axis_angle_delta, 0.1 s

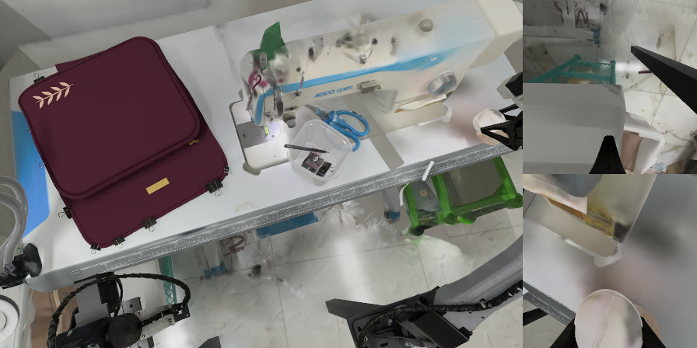R 324 -569 68, 55 30 -78, 48 -88 0, 51. L 148 257 -40, 3 0 -100, -100 -2 -3, 0. Camera 143 -10 751, 30 -7 -95, -29 -96 -1

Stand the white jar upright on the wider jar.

right position: -0.8 -1.4 0.4; rotation: 0.79 -0.27 0.55 1.7; gripper: 3.6
left position: 0.0 0.0 0.0; rotation: -0.08 1.00 0.03 0.1
